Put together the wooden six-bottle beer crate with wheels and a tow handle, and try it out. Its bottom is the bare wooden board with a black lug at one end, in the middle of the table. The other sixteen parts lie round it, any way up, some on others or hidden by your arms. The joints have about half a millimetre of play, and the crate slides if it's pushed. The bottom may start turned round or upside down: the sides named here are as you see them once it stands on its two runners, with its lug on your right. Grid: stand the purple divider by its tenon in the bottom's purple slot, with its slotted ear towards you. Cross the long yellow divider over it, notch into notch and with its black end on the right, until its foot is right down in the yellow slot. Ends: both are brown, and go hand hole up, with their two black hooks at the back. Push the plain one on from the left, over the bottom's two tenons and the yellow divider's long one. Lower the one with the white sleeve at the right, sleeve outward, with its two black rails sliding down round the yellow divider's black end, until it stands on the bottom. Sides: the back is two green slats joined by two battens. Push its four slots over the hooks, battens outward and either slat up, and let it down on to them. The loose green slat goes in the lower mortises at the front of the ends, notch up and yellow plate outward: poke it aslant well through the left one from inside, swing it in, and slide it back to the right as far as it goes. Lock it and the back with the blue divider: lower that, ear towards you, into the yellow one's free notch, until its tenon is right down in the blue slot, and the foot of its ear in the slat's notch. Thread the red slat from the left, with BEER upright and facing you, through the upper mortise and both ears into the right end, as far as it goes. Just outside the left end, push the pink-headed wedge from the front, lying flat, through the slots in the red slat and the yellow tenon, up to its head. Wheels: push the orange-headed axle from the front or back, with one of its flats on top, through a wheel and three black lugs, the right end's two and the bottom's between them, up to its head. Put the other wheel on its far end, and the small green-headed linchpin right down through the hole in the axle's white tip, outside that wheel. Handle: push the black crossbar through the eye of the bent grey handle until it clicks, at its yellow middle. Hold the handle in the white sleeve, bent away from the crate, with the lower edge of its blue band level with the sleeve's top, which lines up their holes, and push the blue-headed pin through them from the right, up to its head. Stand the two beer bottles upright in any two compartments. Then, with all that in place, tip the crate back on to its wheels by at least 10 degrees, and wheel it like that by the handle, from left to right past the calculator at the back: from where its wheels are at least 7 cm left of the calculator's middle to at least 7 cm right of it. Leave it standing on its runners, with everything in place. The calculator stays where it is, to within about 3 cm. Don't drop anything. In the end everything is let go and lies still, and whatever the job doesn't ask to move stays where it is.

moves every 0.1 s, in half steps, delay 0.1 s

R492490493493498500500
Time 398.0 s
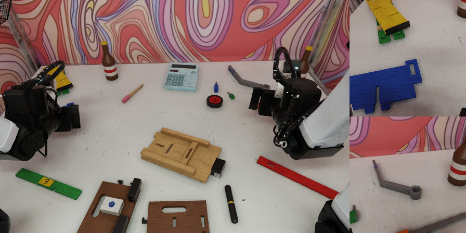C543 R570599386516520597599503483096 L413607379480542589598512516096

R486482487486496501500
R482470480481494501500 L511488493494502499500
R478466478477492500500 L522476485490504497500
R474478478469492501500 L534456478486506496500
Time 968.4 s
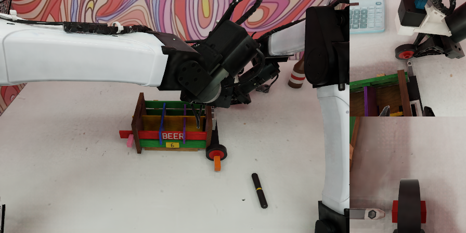C543 R532617394430571503505501600014 L521582363521563575597499474033

L505518424502488501508
L502530418502484501500
L490538429502482501500
L481552441501480505500
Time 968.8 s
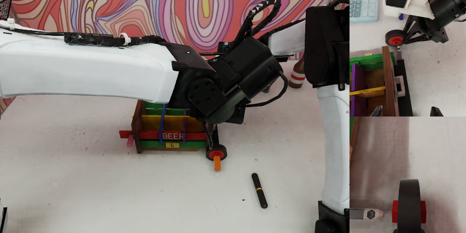C543 R532617394430571504505500600014 L525582351521562575597497476043

L478560443501480505500
L478564446501480505500
L480566442501482505500
L481566445503482506500
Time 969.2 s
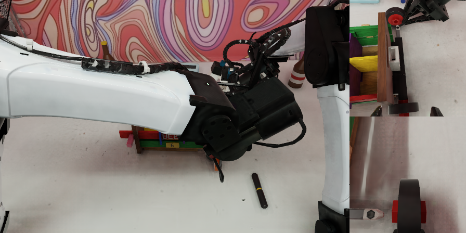C543 R532617394430571504505500600014 L526590341516562577598497482043

L479568448503482506500
L478572450503482506500
L479574448504482505500
L477554464504486505500
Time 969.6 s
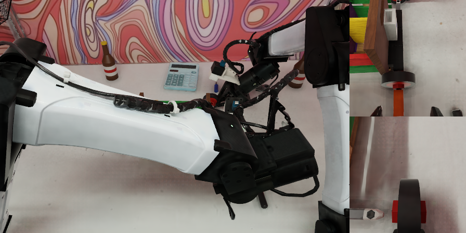C543 R532617394430571504505500600014 L527600331511562577599498488043

L477546480504488505500
L479538492505488503500
L478534510504490505500
L479534525505492507500
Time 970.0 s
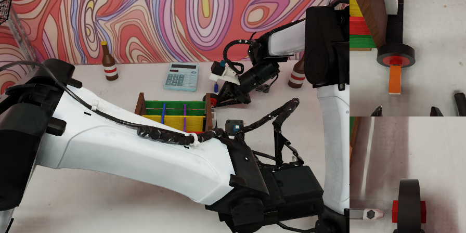C543 R532617394430571504505500600014 L527607325509562578600496492043

L478528534503494506500
L480528539503496506500
L479530541504498509500
L481532537503500511500
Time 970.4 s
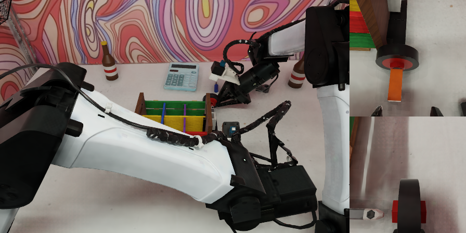C543 R532617394430571504505500600014 L527610329507562578600495495043

L483526525503500511500
L484526523503500511500
L482524522503502511500
L481524524503502511500
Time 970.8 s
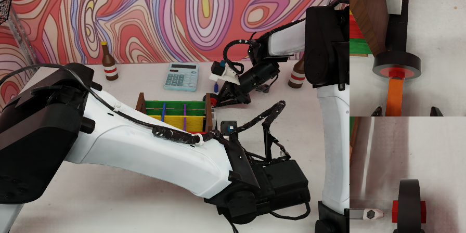C543 R532617394430571504505500600014 L527612332507561579600495495043

L478522522502500513500
L481520521500500512500
L482522519500500512500
L482522522501500510500
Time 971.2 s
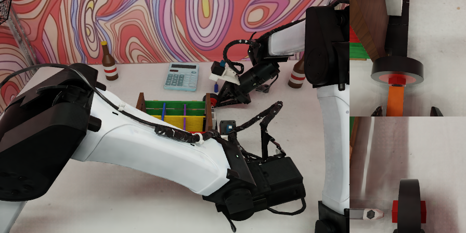C543 R532617394430571504505500600014 L527614334507561579600496495043

L483522520501500510500
L482520515501502510500
L481518510500502512500
L479518509500502512500
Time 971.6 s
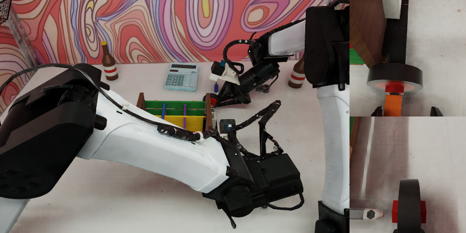C543 R532617394430571504505500600014 L527615336507560579600495495043

L479516509500500512500
L479516509500500512500
L480514507498500511500
L486510504500500507500
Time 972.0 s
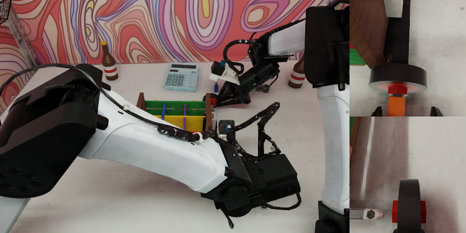C543 R532617394430571504505500600014 L526616336506561579600497495043

L493504500
hold
hold
hold
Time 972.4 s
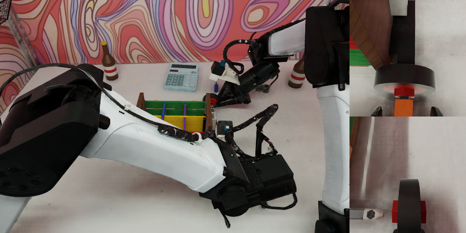C543 R532617394430571504505500600014 L525617337505561579600499494043

L500498500500500500460
L500498500500500500460
L500498500500500500477
L501500498500500500487
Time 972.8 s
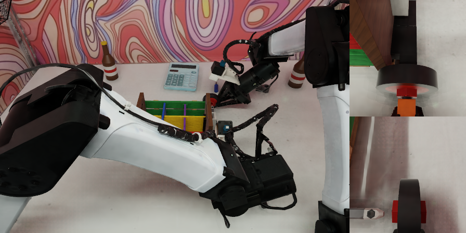C543 R532617394430571504505500600014 L525617337504561579600500495014

L501500498500500500487
L501500498500500500487
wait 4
R505502496
R508504491
R508504491
R506498497
R508498502
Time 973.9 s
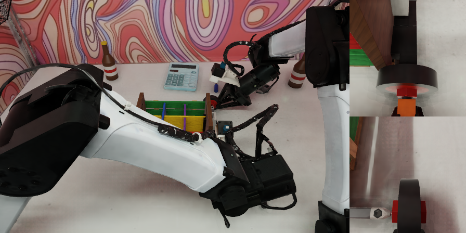C543 R532618392429571502505502600014 L525617337504561579600500495013

R507498504
R507498504
R507498504
R507498504
R503498502
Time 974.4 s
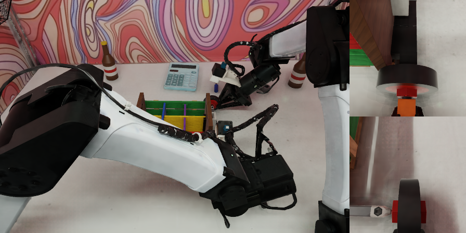C543 R533618392429571503506501600014 L525617337504561579600500495013

hold
hold
hold
hold
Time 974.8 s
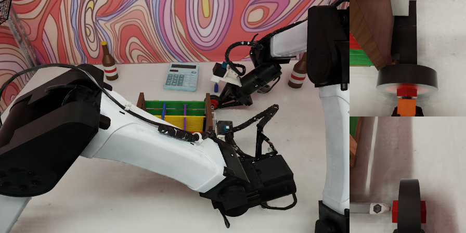C543 R533618393429571504505500600014 L525617337504561579600500495013

hold
hold
R497502498
R494502499
R494502499
R496500500
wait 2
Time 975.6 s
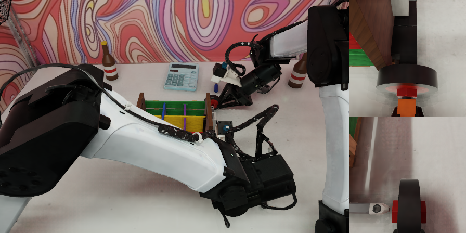C543 R533618393429571504505500600014 L525617337504561579600500495013

R498500496
R500502493
R499502490
R497500489
R497500489
R495500488
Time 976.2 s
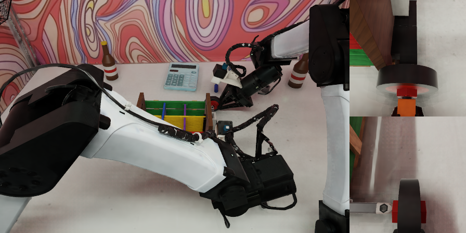C543 R533618391429571504505500600014 L525617337504561579600500495014

R496502486
R496502484
R496502486
R498502487
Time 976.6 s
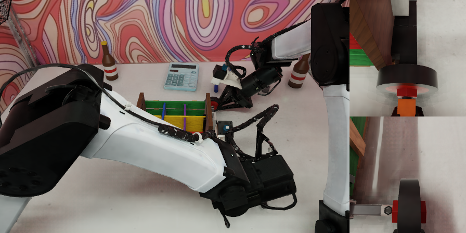C543 R533618390429570505505498600014 L525617337504561579600500495014

R498502492
R500502493
R500502493
R500502493
R500502493
R499502495
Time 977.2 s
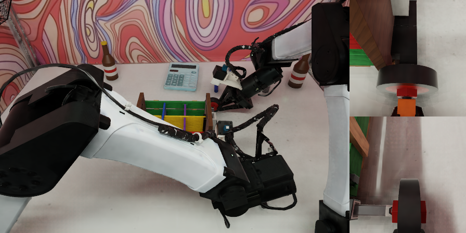C543 R533618389429571505506499600014 L525617337504561579600500495014

hold
hold
hold
hold
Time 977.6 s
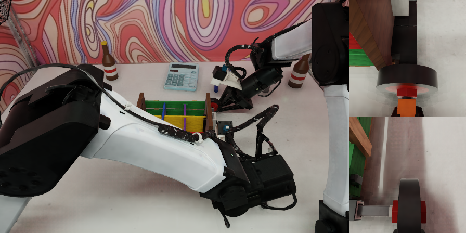C543 R533618389429571504506500600014 L525617337504561579600500495014

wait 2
R500500493
R500500484
R499500478
R498500483
R499500490
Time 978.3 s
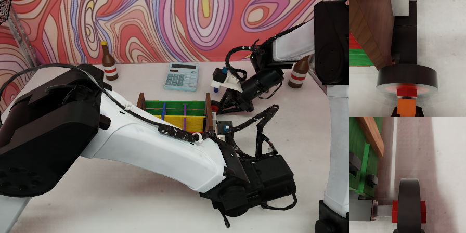C543 R532618385430571503506502600014 L525617337504561579600500495014

R499500495
R499500495
hold
R499500497
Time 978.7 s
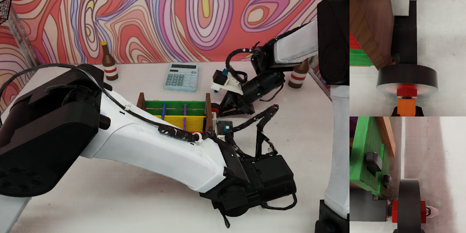C543 R532618382430571503506502600014 L525617337504561579600500495014

R499500495
hold
hold
hold
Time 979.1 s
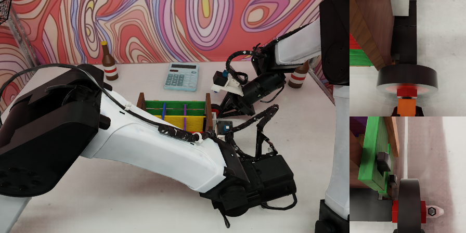C543 R532618382430571504506500600014 L525617337504561579600500495014

hold
hold
R500500500500498500514 L500498500500500500540
R500500500500498500511 L500498500500500500540
R500500500500498500509 L500500500500500500536
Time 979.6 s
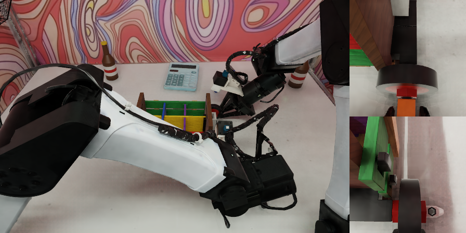C543 R532618381430571504506500600020 L525617337504561579600500495037

L500500500500500500508
hold
hold
R500500504
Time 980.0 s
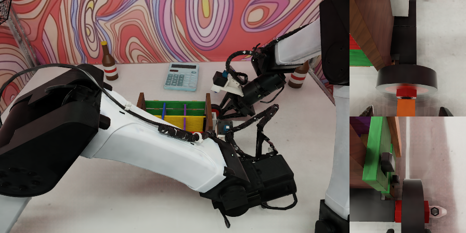C543 R532618381430571503506501600024 L525617337504561579600500495059

R500500504
R518482506502502501500
R536466505
R551454504503512502500
